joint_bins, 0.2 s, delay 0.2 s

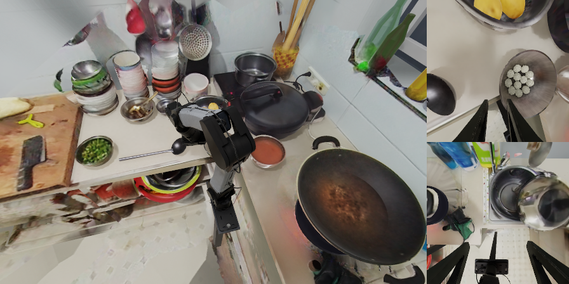R joints -12 78 98 -84 -6 -12, 276 -320 303, 45 2 -89, 2 -100 -1, 92. L joints 112 83 51 -52 25 37, -27 541 84, 35 26 -90, 91 -32 27, 32. Camera -111 1 778, 15 60 -79, 97 -24 1

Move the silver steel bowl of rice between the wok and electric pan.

128 128 128 128 128 128 255 124 133 124 138 127 124 88
